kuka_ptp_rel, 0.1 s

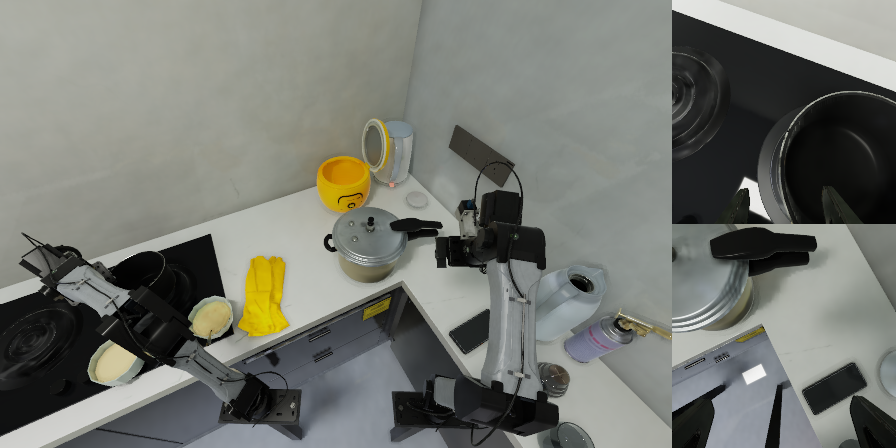R joints -12 76 99 -83 -7 -11, 275 -267 318, 51 1 -86, 1 -100 -1, 92. L joints 64 116 109 -45 9 12, 253 702 198, 40 49 -78, 77 -64 0, 49. Camera -128 5 893, 66 3 -75, 2 -100 -2

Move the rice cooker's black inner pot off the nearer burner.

L: PTP_REL {A1 0.15, A2 0.10, A3 0.06, A4 -0.08, A5 0.14, A6 0.14}
L: GRIP(48.1)
